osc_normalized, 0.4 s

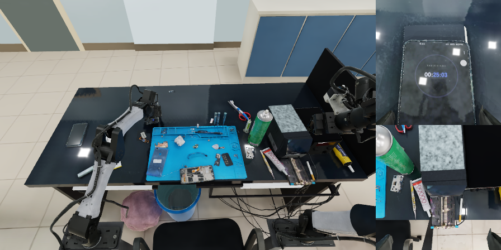R 275 -445 309, 49 -2 -87, 1 -100 2, 92. L 638 244 18, 64 5 -77, 9 -100 1, 79. Camera -126 17 821, 64 1 -77, -1 -100 -2

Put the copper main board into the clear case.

[0.000, 0.000, 0.000, 0.000, 0.000, 0.000, -1.00, 0.001, 0.002, 0.003, 0.000, -0.014, 0.000, -0.94]
